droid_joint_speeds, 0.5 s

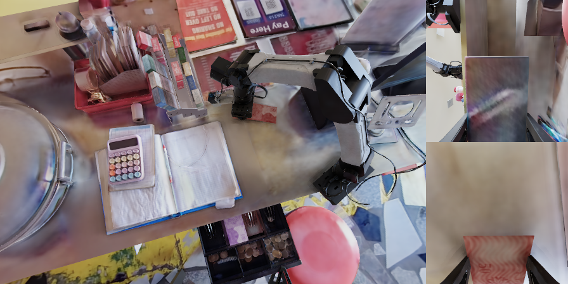R joints 17 126 92 -62 3 -27, 373 -295 154, -8 -8 -99, 70 -72 0, 64. L joints -126 175 88 74 -84 77, -124 -61 31, 75 -67 -2, -2 2 -100, 60. Camera 154 4 910, 24 -18 -95, -62 -79 -1

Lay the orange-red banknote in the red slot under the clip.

[0.11, -0.11, 0.17, -0.26, 0.02, -0.09, 0.38, 0.00, 0.00, 0.00, 0.00, 0.00, 0.00, 0.42]
